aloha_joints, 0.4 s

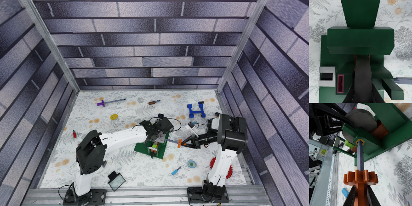R joints -14 117 58 -72 -63 -83, 250 -216 72, -7 93 -35, 64 -23 -74, 19. L joints -57 115 91 -44 -19 -37, 293 -61 105, 46 -12 -88, -30 -95 -2, 20. Camera -115 -36 903, 63 -1 -78, -2 -100 0
[-1.003, 2.011, 1.589, -0.775, -0.327, -0.650, 0.21, -0.244, 2.049, 1.012, -1.257, -1.094, -1.452, 0.20]

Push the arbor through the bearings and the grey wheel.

[-1.003, 2.011, 1.589, -0.775, -0.327, -0.650, 0.00, -0.197, 2.032, 0.999, -1.166, -1.139, -1.369, 0.00]
